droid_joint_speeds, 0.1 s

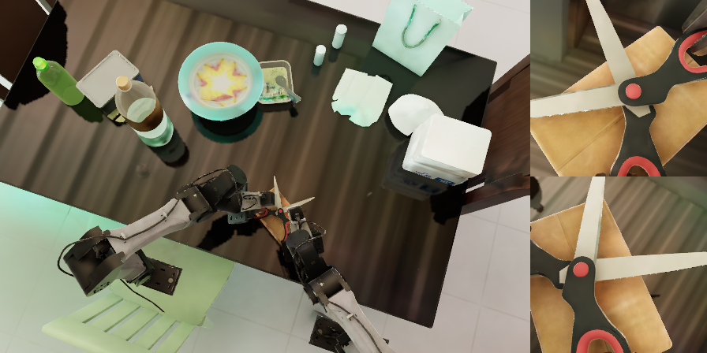R joints 50 72 44 -21 11 12, 240 -69 128, 54 36 -76, 56 -83 1, 11. L joints -35 85 53 -21 26 27, 264 40 124, 19 -65 -74, -95 -32 4, 12. Camera 100 -29 1249, 22 7 -97, 31 -95 0

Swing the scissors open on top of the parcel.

[0.00, -0.01, -0.01, 0.00, 0.00, 0.00, 1.00, 0.25, 0.50, 0.58, -0.63, 0.48, 0.99, 0.92]
